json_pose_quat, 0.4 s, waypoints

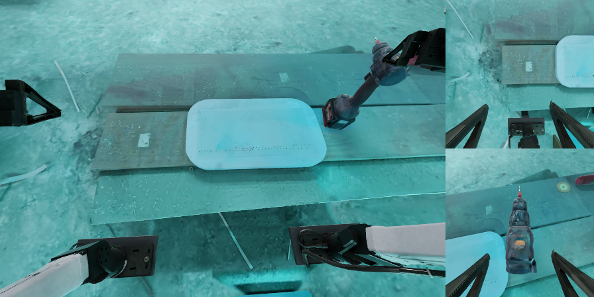R 427 -469 439, 67 -14 -73, -21 -98 0, 92. L 272 355 463, 45 -1 -89, -1 -100 1, 92. Camera 87 23 685, 42 -4 -91, -5 -100 2
{"right": {"position": [0.427, -0.469, 0.439], "rotation": [0.038, 0.925, -0.100, 0.364], "gripper": 0.092}, "left": {"position": [0.272, 0.355, 0.463], "rotation": [0.004, 0.973, -0.004, 0.233], "gripper": 0.092}}

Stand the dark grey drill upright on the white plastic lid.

{"right": {"position": [0.457, -0.479, 0.385], "rotation": [0.037, 0.930, -0.107, 0.350]}}
